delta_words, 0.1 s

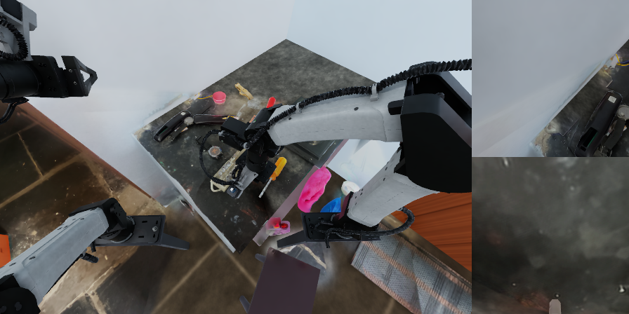R 62 532 231, 0 100 -1, -78 1 63, 21. L -352 246 339, 0 54 84, 100 1 -1, 94. Camera 565, 1 87 50, 100 -1 0

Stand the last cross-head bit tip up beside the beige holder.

R left 5 up 36 away 8 tipaway 0 open 1 L right 0 tipaway 0
